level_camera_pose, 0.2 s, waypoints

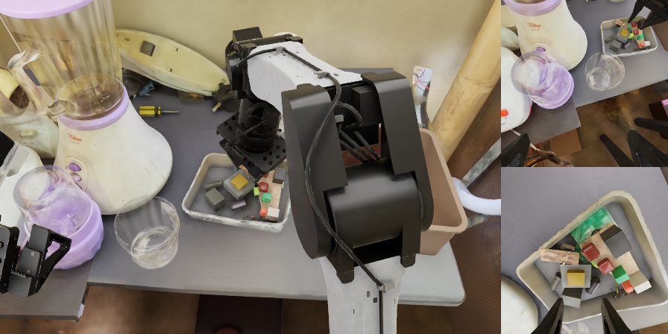R -4 586 458, -12 99 10, 70 16 -69, 38. L -254 450 259, 23 76 60, 94 -2 -33, 94. Camera 665, 0 78 62, 100 0 0
R499647365488599510570516431038 L437612315523576560594498467094

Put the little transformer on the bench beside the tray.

R497648365486598511570518430037 L437612315523576560594498467095
